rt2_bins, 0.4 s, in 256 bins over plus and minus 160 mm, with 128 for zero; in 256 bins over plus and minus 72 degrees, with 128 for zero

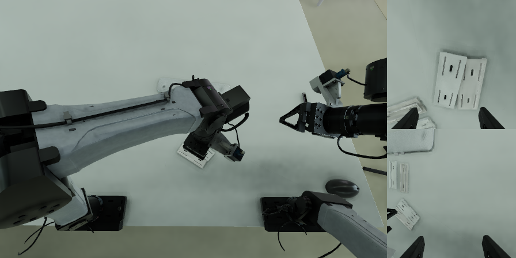R 229 -271 169, 35 35 -87, -2 -92 -39, 65. L 191 -29 80, -1 -3 -100, -85 53 -1, 66. Camera 53 -2 564, 36 1 -93, 1 -100 0

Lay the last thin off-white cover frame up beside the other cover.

0 127 128 127 128 129 128 77 127 124 126 128 128 124 76
